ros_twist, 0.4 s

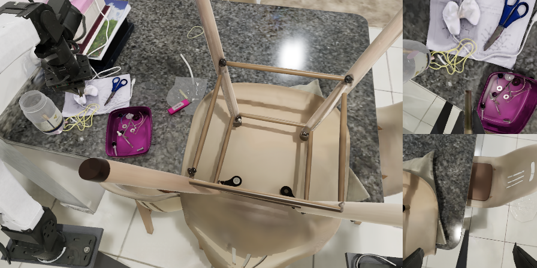R 276 -438 315, 50 2 -87, 2 -100 -1, 92. L 363 397 158, 16 14 -98, 43 -90 -6, 7. Camera -93 -4 707, 53 10 -84, 11 -99 -5

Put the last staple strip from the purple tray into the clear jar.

right_twist: {linear: {x: 0.000, y: 0.000, z: 0.000}, angular: {x: 0.00, y: 0.00, z: 0.00}}
right_gripper: {position: 0.092}
left_twist: {linear: {x: -0.015, y: 0.108, z: 0.042}, angular: {x: -0.06, y: 0.15, z: -0.05}}
left_gripper: {position: 0.002}
